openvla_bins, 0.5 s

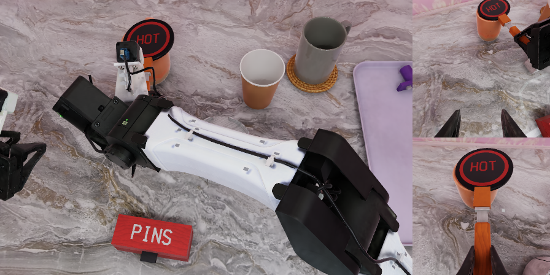R -109 -65 723, 2 -40 92, 100 -5 -4, 17. L -274 11 625, 34 -32 88, 90 37 -21, 46. Camera 723, -2 -45 -89

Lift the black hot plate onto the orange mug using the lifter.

128 127 127 127 129 129 0 128 128 128 128 128 128 124
